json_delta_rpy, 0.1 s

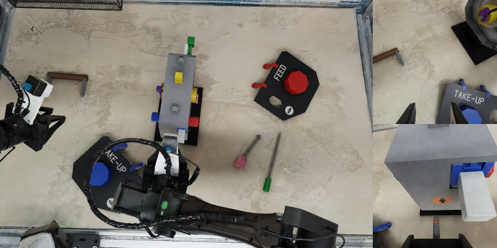R 225 32 151, 83 -2 -56, -7 -100 -7, 45. L 288 293 223, 54 -43 -72, -53 -84 10, 33. Camera 33 -11 1002, 30 0 -95, 3 -100 1

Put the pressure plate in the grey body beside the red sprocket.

{"right": {"position": {"x": 0.0, "y": 0.3, "z": 0.5}, "grip": 0.01}, "left": {"position": {"x": 2.0, "y": -1.6, "z": -1.5}, "rotation": {"roll": 0.0, "pitch": 0.4, "yaw": 1.2}}}
